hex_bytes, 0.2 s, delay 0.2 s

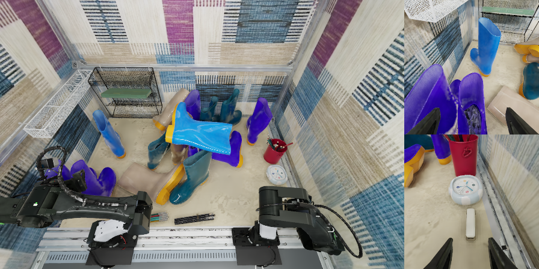R 404 780 253, 11 45 89, 99 1 -13, 45. L -468 560 276, -28 42 86, 95 2 30, 77. Camera 868, 0 77 64, 100 -1 0

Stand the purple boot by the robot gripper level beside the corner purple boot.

80080080080080080083B7F57FE80180B7F3803277
